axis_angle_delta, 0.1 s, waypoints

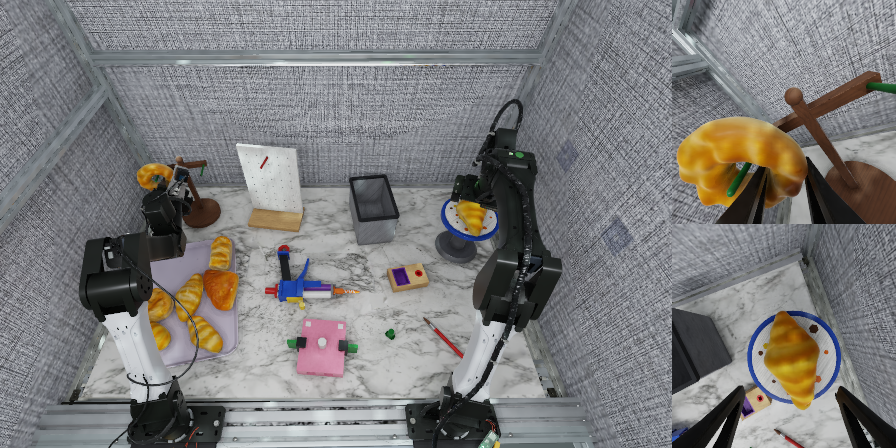R 465 -417 228, 42 -15 -89, -34 -94 0, 93. L 588 428 187, 96 28 -2, 22 -79 -58, 35. Camera -128 -44 878, 63 -1 -78, -1 -100 0

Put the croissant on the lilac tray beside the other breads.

right position: 1.6 -0.8 -4.1; rotation: 0.25 0.97 -0.03 1.3
left position: 0.1 0.0 0.1; rotation: 0.90 -0.42 -0.05 0.4; gripper: 0.0
